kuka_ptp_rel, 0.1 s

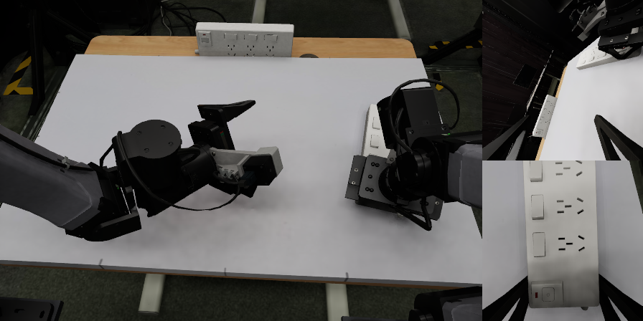R joints 10 69 27 -25 11 23, 239 -293 21, 40 -11 -91, -25 -97 1, 88. L joints -60 105 37 60 -14 55, 269 -75 124, 68 -71 -16, -47 -26 -84, 92. Camera -76 -89 552, 57 6 -82, 6 -100 -4

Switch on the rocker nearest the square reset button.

R: PTP_REL {A1 0.22, A2 -1.46, A3 1.53, A4 -2.84, A5 -0.17, A6 -1.17}
R: GRIP(47.4)
L: PTP_REL {A1 -0.37, A2 0.10, A3 0.03, A4 0.57, A5 0.13, A6 0.29}
L: GRIP(55.8)
